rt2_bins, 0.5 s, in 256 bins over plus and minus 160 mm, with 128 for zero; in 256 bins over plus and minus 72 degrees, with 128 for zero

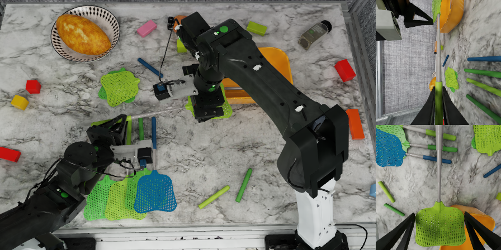R 339 -43 137, -5 18 -98, 98 21 -2, 89. L 296 136 130, 88 -38 -29, -34 -5 -94, 12. Camera 6 -4 850, 36 -2 -93, -2 -100 2

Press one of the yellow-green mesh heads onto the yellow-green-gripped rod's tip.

0 123 140 129 129 129 130 119 124 105 131 126 128 120 255
